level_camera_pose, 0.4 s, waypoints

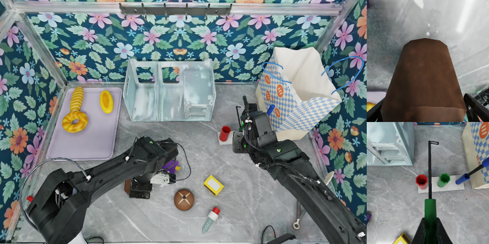R 208 652 347, 0 77 64, 100 0 1, 14. L -152 775 229, -35 94 -1, 3 0 -100, 91. Camera 853, 1 85 53, 100 -1 0
R552663337500577564600500501014 L462694307465594499503500400091

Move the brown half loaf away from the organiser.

R552663337500577564600500501000 L462696308466594500502500400093
